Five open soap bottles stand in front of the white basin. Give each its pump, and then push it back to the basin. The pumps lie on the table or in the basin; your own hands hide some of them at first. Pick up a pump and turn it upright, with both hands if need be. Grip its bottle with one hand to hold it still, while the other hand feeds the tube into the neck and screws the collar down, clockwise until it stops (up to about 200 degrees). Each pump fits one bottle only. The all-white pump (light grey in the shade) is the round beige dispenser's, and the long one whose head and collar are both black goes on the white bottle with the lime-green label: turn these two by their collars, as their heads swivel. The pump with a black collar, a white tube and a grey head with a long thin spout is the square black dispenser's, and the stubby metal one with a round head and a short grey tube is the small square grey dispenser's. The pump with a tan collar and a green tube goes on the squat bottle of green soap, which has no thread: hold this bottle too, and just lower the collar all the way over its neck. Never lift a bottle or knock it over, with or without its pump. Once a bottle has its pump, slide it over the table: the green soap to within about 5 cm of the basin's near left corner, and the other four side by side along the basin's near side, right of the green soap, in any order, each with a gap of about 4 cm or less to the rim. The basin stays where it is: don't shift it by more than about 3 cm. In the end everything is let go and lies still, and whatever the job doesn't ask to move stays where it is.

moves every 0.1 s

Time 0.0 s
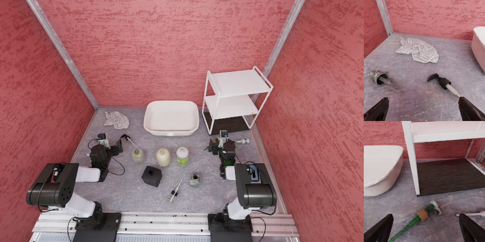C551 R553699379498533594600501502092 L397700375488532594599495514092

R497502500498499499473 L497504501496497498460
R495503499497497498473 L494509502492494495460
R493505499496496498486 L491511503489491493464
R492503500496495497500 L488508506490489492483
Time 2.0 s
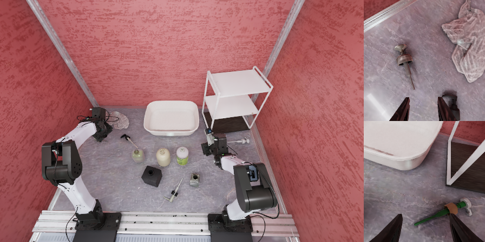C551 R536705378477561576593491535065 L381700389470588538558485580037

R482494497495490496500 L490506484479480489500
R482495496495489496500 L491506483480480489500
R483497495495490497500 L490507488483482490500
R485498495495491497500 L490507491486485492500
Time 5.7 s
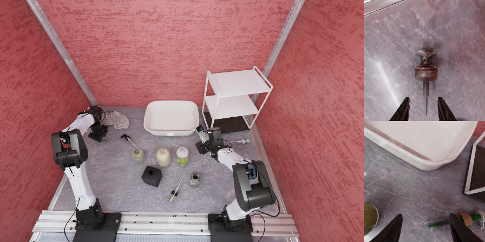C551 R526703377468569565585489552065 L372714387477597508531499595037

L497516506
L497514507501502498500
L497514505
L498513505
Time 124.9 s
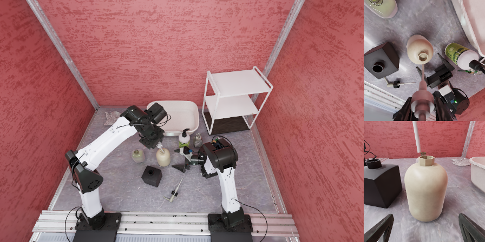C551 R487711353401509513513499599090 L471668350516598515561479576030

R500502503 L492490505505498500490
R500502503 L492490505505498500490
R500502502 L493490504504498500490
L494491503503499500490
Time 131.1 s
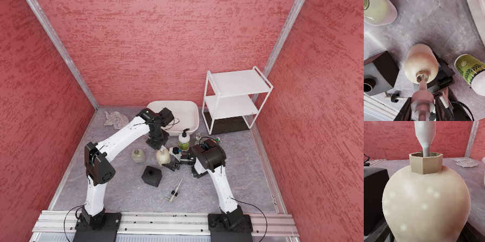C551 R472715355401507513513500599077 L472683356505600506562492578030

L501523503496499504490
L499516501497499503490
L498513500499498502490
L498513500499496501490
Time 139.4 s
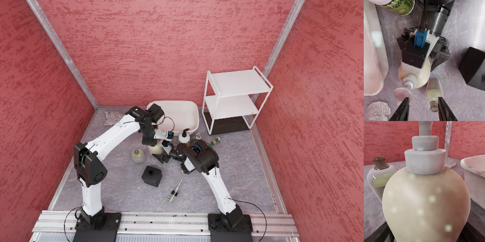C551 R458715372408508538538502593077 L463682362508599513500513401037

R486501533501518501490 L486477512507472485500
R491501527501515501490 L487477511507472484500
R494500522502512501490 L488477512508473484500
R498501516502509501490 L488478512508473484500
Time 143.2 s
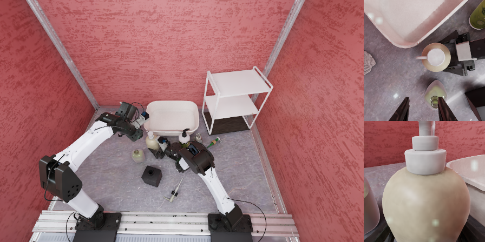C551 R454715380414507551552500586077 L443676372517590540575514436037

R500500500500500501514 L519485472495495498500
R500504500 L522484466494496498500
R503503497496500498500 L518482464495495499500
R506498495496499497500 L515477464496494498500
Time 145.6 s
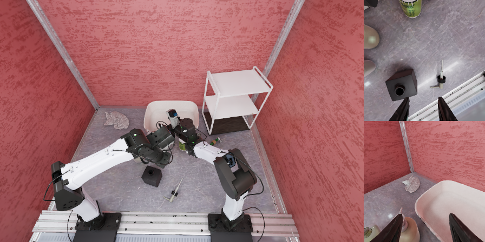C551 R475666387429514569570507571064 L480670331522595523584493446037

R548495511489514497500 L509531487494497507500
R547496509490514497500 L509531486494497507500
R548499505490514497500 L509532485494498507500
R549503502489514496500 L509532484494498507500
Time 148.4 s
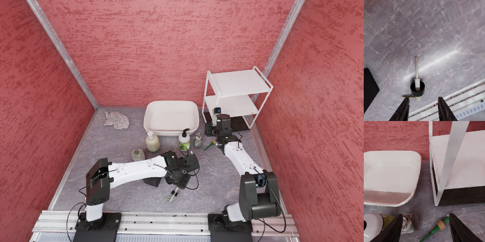C551 R540676389487554583599506511064 L498702316511599507587494451037

R507497492 L487514494499500508500
R507497492 L489511495499500507500
R506497493 L492507497500500505500
R503499496 L493503499500500503500
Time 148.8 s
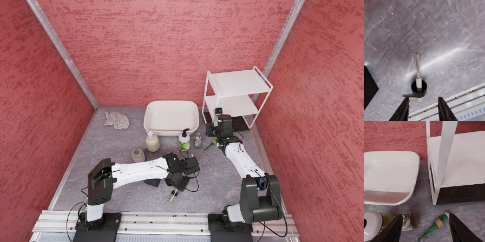C551 R541675388489553584599506510064 L496705314507600505587497450037

R501502498 L494500501
R500503499 L497498501
R500502500 L498498501
L499498501
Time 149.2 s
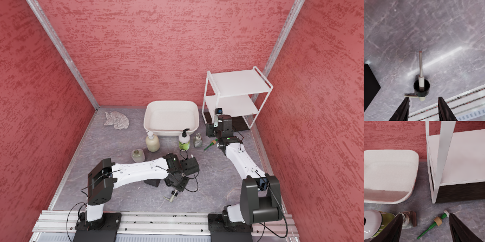C551 R542675387489554583599505509064 L495706314504600505587499451037

L500498501
L500498501
L500498501
L500498501
L501498501
L501498500
L501498500
L501498500
L503509502501500498500
L505519504502500497500
L506520504502500497500
L507519505502501496500
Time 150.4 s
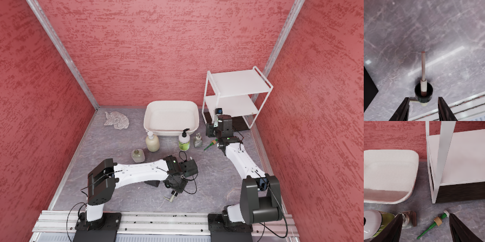C551 R542675387489554583599505509064 L494710314504600505587499451037

L508517505502501497500
L506519504
L505517504
L504518504
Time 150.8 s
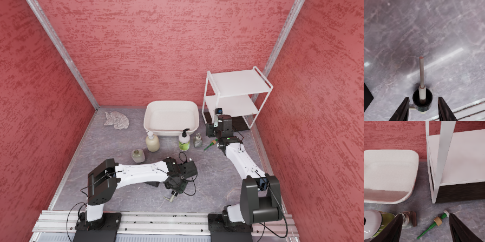C551 R542675387489554583599505509064 L494713314506600506587498450037

L503518503
L502518503
L502517503
L501516503
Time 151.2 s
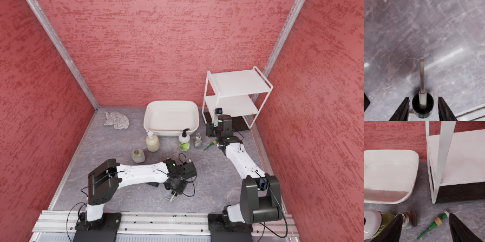C551 R542675387489554583599505509064 L494716314506600507587498450037

L501516503
L501515503
L501513503
L502511504
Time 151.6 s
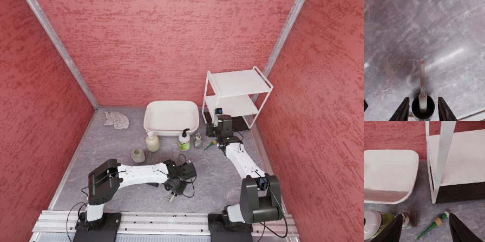C551 R542675387489554583599505509064 L494717314507600507587498450037

L502510504
L501510503
L501510503
L501508503500500502495
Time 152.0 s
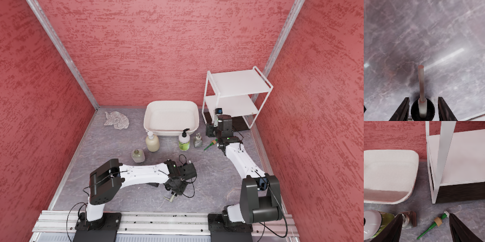C551 R542675387489554583599505509064 L494719314506600507586498450037

L500505502500500501495
L501501502500500500490
L503497501501500499490
L502497501500500499490
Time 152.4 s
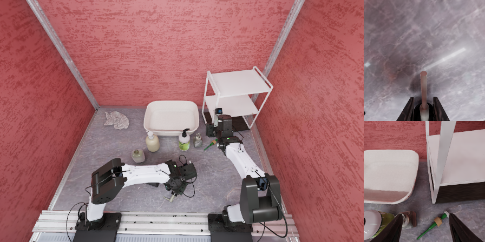C551 R542675387489554583599505509064 L494720315505600507586499450023

L502497500500500499490
L502497500500500499490
L502497500500500499491
L502497500500500499493
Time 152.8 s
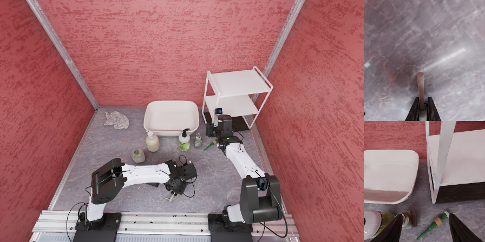C551 R542675387489554583599505509064 L494720315505600507586499450011

L502497500500500499495
L502497500500500499495
L502497500500500499495
L502497500500500499505
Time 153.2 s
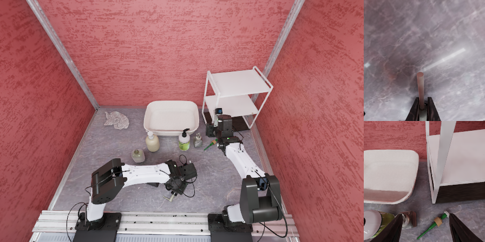C551 R542675387489554583599505509064 L494720315505600507586499450010

L502498500
hold
hold
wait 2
R496496491502499503500 L495492497499500502500
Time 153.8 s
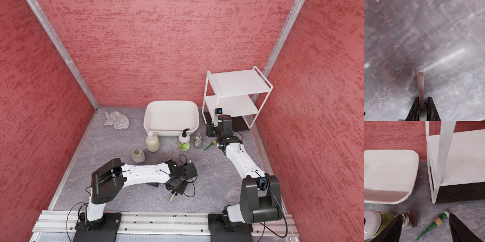C551 R542675387489554583599505509064 L494720315506600507586499450010

R492492482504498506500 L490485495498500504500
R490490474505497507500 L495471495499499502500
R488486470506496508500 L500460495499498498500
R488485477506497507500 L503460496500498496500
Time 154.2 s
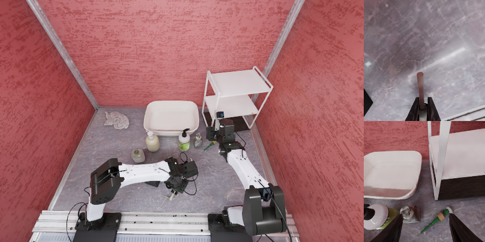C551 R541673381486551585599509511064 L495713315505600507587499450010

R488488476506496508500 L507460503499493490500
R486491473505496508500 L511464509497488486500
R483492468506495509500 L514469515495484483500
R482489467507494510500 L518470521495482480500
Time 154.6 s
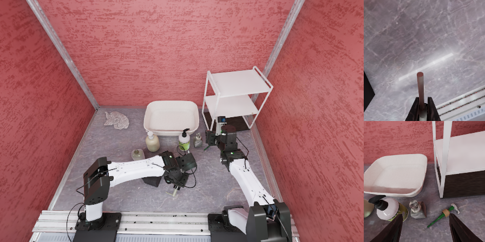C551 R539671374482546587598514513064 L497705318515599506590490457010

R483488467508494510500 L521471523495482478500
R484490467507494510500 L525471523496482477500
R484491468507494510500 L527469524496483476500
R484492468507493510500 L528468526496483475500
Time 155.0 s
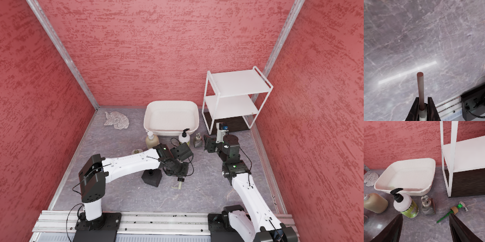C551 R535667363473535590596522520064 L502699327532595507593471477010

R485493469507493510500 L528465528496483474500
R485494469507493510500 L527462529496483473500
R486495470507493510500 L527460530496483472500
R486496470507493510500 L526457531496484472500
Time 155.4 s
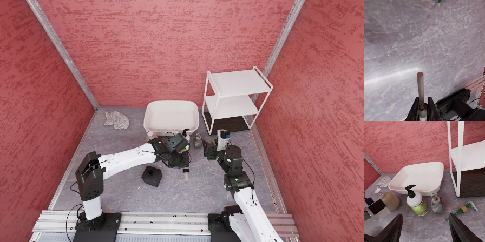C551 R533665355467527590593527526064 L506693335546588510589454493010

R488497471507493510500 L524456532496485472500
R488498472507493510500 L523455532496485472500
R489497473507493510500 L522452533496486471500
R489497474508493510500 L521448534496486470500
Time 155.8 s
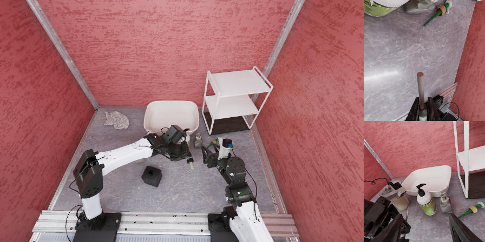C551 R531663347460515590588533533064 L510687345561578515577437510010

R491498482505494507500 L518455524498491476500
R492499486505495506500 L516455521499492477500
R492500490505495506500 L516456518499494478500
R492503489505496506500 L514456519499494479500
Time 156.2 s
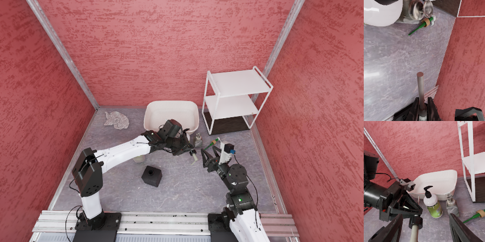C551 R529661342456505590585535540064 L513679353572567519563425523010

R493501490505496505500 L511460517500495482500
R493500495503497503500 L510462515501496484500
R494502500 L510467512502497485500
R493505502499498501500 L509469511502498487500
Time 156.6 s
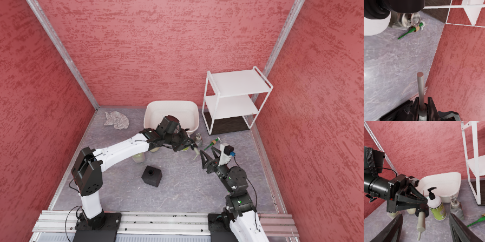C551 R527661341454501589583536543064 L514674357577560522554421528010

R493508503498498501500 L507471511502498488500
R494508502 L507473511502498489500
R495506502499499501500 L507474510502499489500
R495506502499499500500 L507475510502499489500
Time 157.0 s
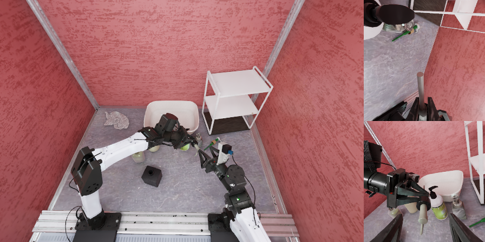C551 R526662342452502588582537544064 L514671360579557524549418530010

R497507502 L507476509502499490500
R497506500 L507479507502500491500
R498503499 L507481504503501492500
R498503498 L507484503503501493500
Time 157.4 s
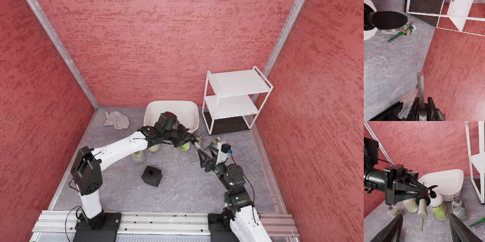C551 R526663343452503588582537544064 L514670361580554525547417531010

R498504498 L506485503503501493500
R498504498 L506486503503501494500
R499504499 L506487502502501494500
R500502499 L505489502502501495500
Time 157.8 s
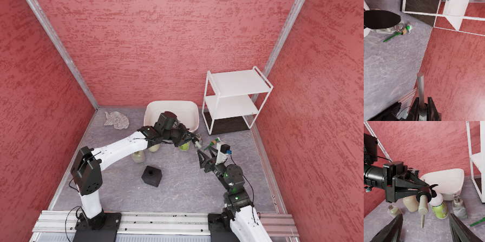C551 R525664343452503588582537544064 L515668361582552525544415530010

L503491502502501496500
L502494501
L501497500
hold
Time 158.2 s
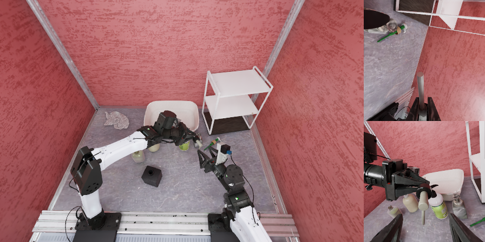C551 R525663343452503588582537544064 L516666362584549526542414528010

hold
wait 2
R494497511502500499500
R489494521503501497500
R489494523504501497500
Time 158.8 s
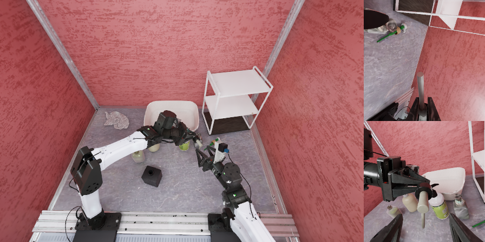C551 R523667346451507587582537543064 L516666362584548526542413528010

R490489522505502497500
R492479519508502497500
R491475517509501498500
R493480515507501498500
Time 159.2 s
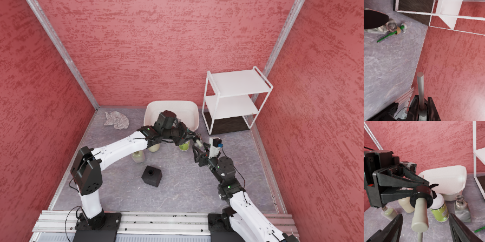C551 R519668351452508587584535542064 L516666362584548526542413528010

R495485513506501498490
R495487511505500498490
R495487511505500498494
R495486510505500498500
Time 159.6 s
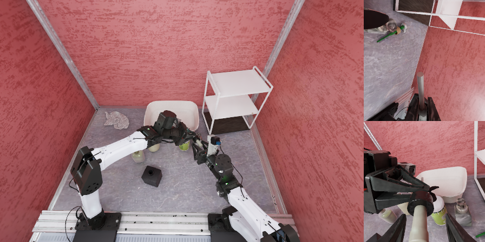C551 R518668354452509588584533543054 L516666362584548526542413528010

R495487509504500498500
R495488510504500498500
R496489508503500498500
R497490506503500498500
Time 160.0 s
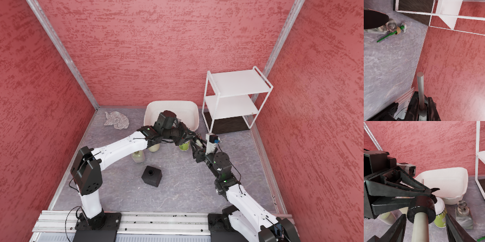C551 R517668356452509587584533543054 L516666362584548526542413528010

R499489504504500498500
R499489504504500499500
R499490504503500499500
R499490504503500499500
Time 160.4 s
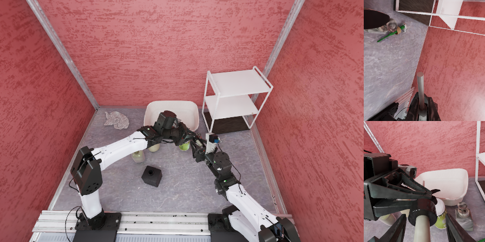C551 R517666356452508587584532543054 L516666362584549526542414528010

R499492503
R500496502
hold
hold
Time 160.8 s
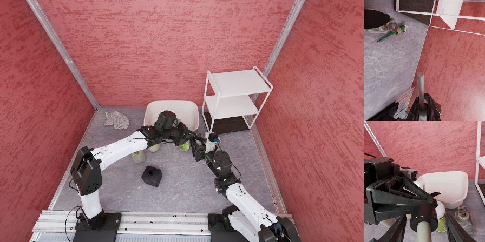C551 R516665357452507588585530544054 L516666362584549526542414528010

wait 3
R500497499
R500494497
R500495497
R501498497
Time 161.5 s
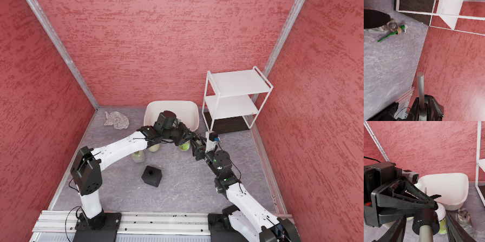C551 R516663357452505588584530544054 L516666362583549526542414528010

R501502498
R501504498
R501504498
R501503498
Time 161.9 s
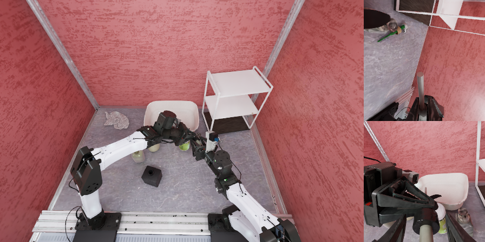C551 R517663356452505588585530544054 L516666362583549526542414528010

R501503499
R501502499
hold
hold
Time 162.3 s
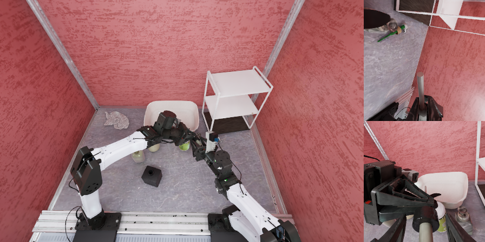C551 R517664356452507588585530544054 L516666362583549526542414528010

hold
hold
R500500500500500500491
R499500500500500500491
R499500500500500500482
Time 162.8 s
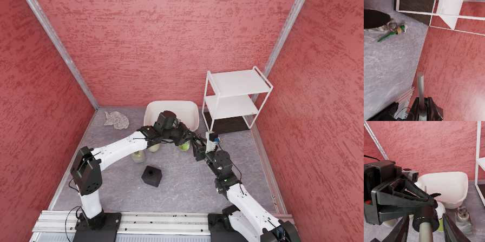C551 R517664356452507588585530544042 L516666362583549526542414528010

R500500500500500500482
R500500500500500500482
R500500500500501500482
R500500500500500500491
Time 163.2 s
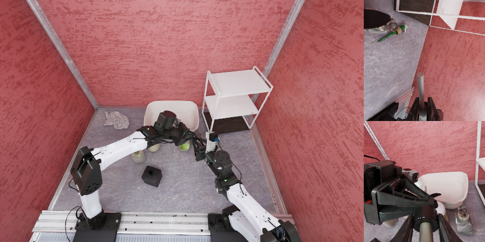C551 R517664356452507587585530544033 L516666362583549526542414528010

R501500500500501500491
R500500500500501500491
hold
hold
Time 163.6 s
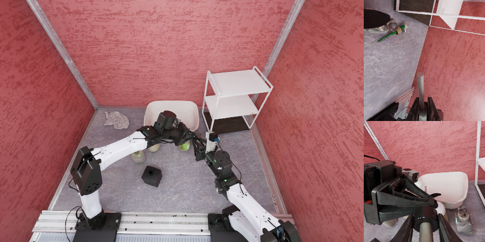C551 R517664356452507588585530544033 L516666362583549526542414528010

hold
hold
L500500500499500500522
L500500501499499500522
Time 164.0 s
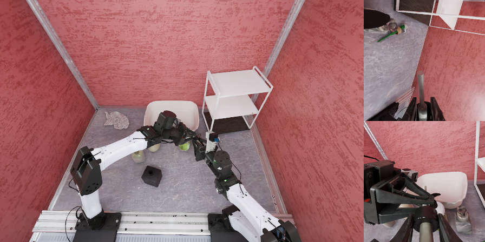C551 R517664356453507588585530543033 L516666362583549526542414528024

L500500500499499500514
hold
hold
hold
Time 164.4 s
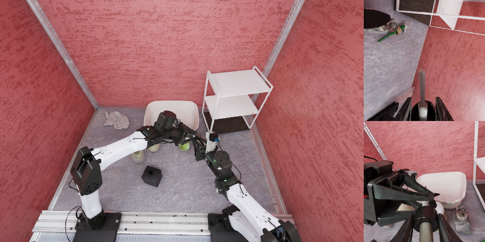C551 R517664356454507588586530542033 L516666362583549526542414528031

L494498497499500501500
L488495495
L475495488499503504500
L465497483498504506500
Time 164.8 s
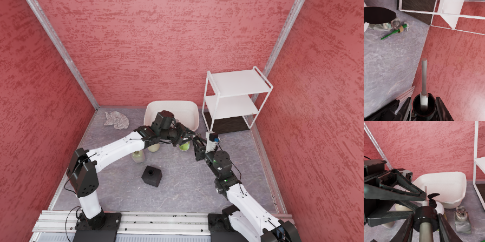C551 R517664356454507588586530542033 L512664360583550525543415529031

L471500487498504506500
R492500513495496497490 L477500499500506508540
R485501526490494494490 L482501510501508510540
R483501532488493493490 L483500515502508511540
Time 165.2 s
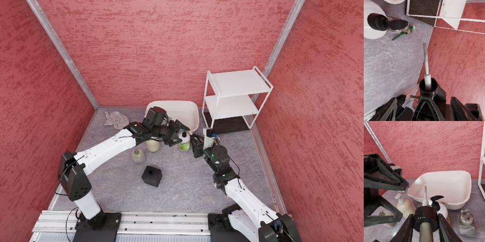C551 R513662361450512586584530545033 L503659360580555525549417527075

R494503535487495492490 L482509514502507512521
R506504535487498491490 L480526506501506515512
R511505536487499491490 L481535501499505515500
R504496529489497491490 L488544497499503516500
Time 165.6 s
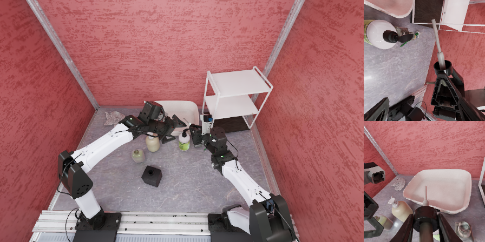C551 R513660372449522583585530544033 L498659362576560524556420522091

R496488522491495490490 L494551493500500516500
R492481517492493491490 L498557490500499516500
R486484510494492489490 L502555482501497516500
R481494503494491486490 L506544479504496513500
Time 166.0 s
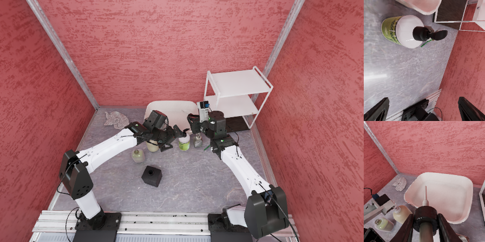C551 R510648380446529579584525548033 L496676357564573523569432524091

R479504499493491485490 L507534481506495511500
R478514493493490484490 L506525479508493509500
R480521490493490483490 L506518478510492507500
R483525488493491483490 L506517476510492507500
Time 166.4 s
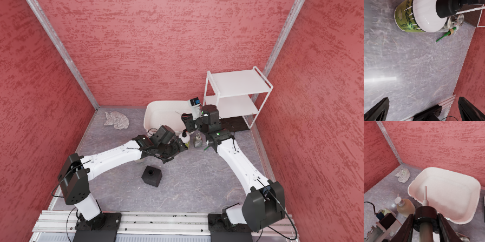C551 R502648378442539572581517557033 L498686346554579528576439523091

R483523487493491483490 L505519476510492507500
R484520487494491483490 L504523477511491507500
R485518486495491483490 L501526478510491507500
R486518486495491483490 L499526477511491507500
